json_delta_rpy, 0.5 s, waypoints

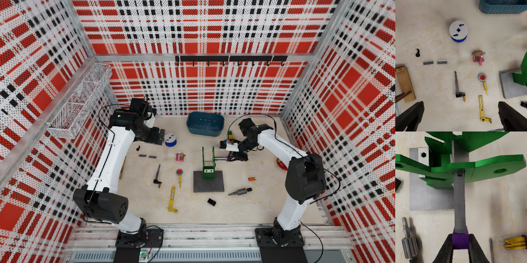R 333 -117 131, -2 49 -87, 100 -1 -3, 16. L 345 252 282, 42 -8 -90, -18 -98 0, 91. Camera -125 52 895, 64 0 -77, -1 -100 0

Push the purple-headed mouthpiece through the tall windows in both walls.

{"right": {"position": {"x": 0.5, "y": 13.6, "z": -0.7}, "rotation": {"roll": -0.2, "pitch": -0.5, "yaw": 0.1}, "grip": 0.00}, "left": {"position": {"x": -0.2, "y": 0.0, "z": 0.0}}}
